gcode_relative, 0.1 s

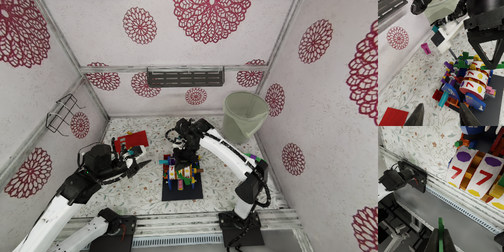R 178 -10 260, -30 47 -83, 19 -82 -53, 5. L 204 121 320, 56 -72 -42, -83 -47 -31, 40. Camera -116 -46 884, 65 -3 -76, -4 -100 0

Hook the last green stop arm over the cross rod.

T1 G91 G1 X7.2 Y3.6 Z3.9 A0.3 B2.5 C-3.1 S0.0
T2 G91 G1 X0.0 Y0.0 Z0.0 A-0.1 B0.0 C0.0 S40.0
